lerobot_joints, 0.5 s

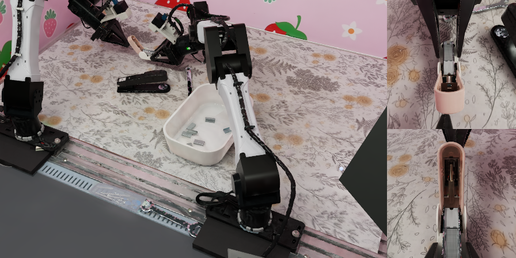R joints 37 160 135 -27 -53 -45, 418 177 41, -18 87 -47, 98 20 0, 27. L joints 14 126 88 -59 50 99, 403 277 66, 13 -77 -63, -99 -16 -1, 0. Camera -535 -444 795, 65 34 -69, 45 -89 -2
{"right_j1.pos": 37.3, "right_j2.pos": 159.6, "right_j3.pos": 134.9, "right_j4.pos": -26.6, "right_j5.pos": -52.8, "right_j6.pos": -44.6, "right_grip.pos": 28, "left_j1.pos": 13.9, "left_j2.pos": 125.6, "left_j3.pos": 87.9, "left_j4.pos": -58.9, "left_j5.pos": 50.5, "left_j6.pos": 99.1, "left_grip.pos": 0}

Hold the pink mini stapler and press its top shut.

{"right_j1.pos": 37.3, "right_j2.pos": 159.8, "right_j3.pos": 134.8, "right_j4.pos": -26.7, "right_j5.pos": -52.8, "right_j6.pos": -44.5, "right_grip.pos": 0, "left_j1.pos": 12.1, "left_j2.pos": 124.4, "left_j3.pos": 88.2, "left_j4.pos": -59.5, "left_j5.pos": 55.3, "left_j6.pos": 97.7, "left_grip.pos": 0}
